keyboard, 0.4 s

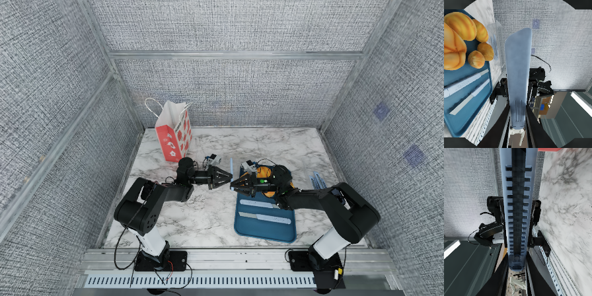R 43 687 369, -100 2 -2, 2 100 -1, 24. L 29 687 405, 100 0 -3, 0 -100 1, 23. Camera 876, 0 77 63, 100 0 0

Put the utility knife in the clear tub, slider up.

R> d6 f2 w1 e2 x24 L> a9 f2 w2 q2 z22
